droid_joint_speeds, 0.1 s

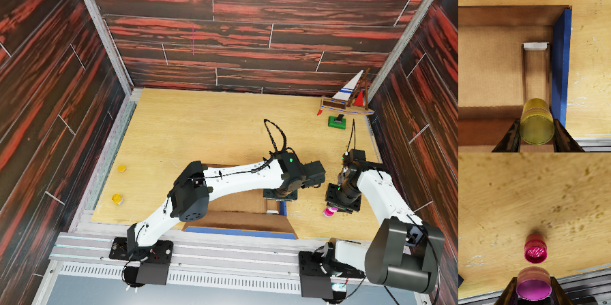R joints -7 70 43 -63 0 10, 175 -325 78, -1 0 -100, -29 -96 0, 31. L joints -71 132 123 -76 -14 -69, 196 -124 114, 26 -1 -97, -1 -100 1, 31. Camera -159 16 883, 55 3 -84, 7 -100 1

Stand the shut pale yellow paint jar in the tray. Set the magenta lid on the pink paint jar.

[0.00, 0.00, 0.00, 0.00, 0.00, 0.00, 0.79, 0.00, 0.00, 0.01, -0.01, 0.00, 0.00, 0.79]
